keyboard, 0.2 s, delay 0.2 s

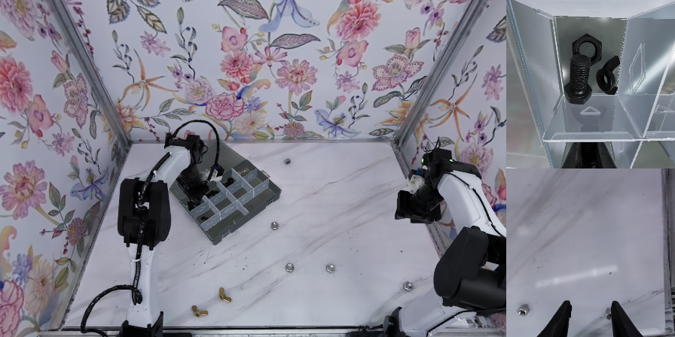R 434 732 429, 0 99 13, 97 3 -25, 40. L -199 818 556, 1 100 0, 64 -1 -76, 16. Camera 870, -1 76 64, 100 1 0

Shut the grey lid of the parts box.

R> x1 L> z14
